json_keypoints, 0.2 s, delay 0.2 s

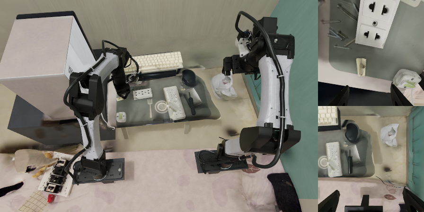R 269 -314 308, 46 1 -89, 0 -100 -1, 92. L 372 168 75, -5 4 -100, -95 -32 3, 59. Camera -199 11 869, 51 -2 -86, -8 -100 -2
{"right": {"points": [213.0, -314.7, 414.0, 268.7, -257.9, 308.2, 268.6, -369.7, 307.2]}, "left": {"points": [377.8, 163.8, 194.9, 334.7, 155.7, 76.4, 409.6, 181.3, 73.9]}}

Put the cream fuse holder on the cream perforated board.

{"left": {"points": [385.2, 185.3, 167.2, 348.2, 183.3, 48.0, 414.1, 201.8, 46.9]}}
